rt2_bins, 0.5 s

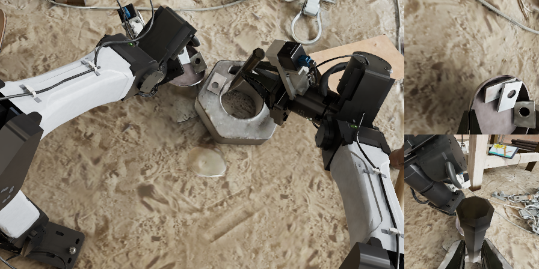R 358 -51 190, 29 91 -28, 96 -29 6, 20. L 368 114 63, 48 1 -88, 60 -73 32, 4. Camera -2 4 851, 32 -2 -95, 30 -95 12

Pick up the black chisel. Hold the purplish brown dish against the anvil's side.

0 130 135 127 128 129 133 255 126 125 128 129 129 128 255
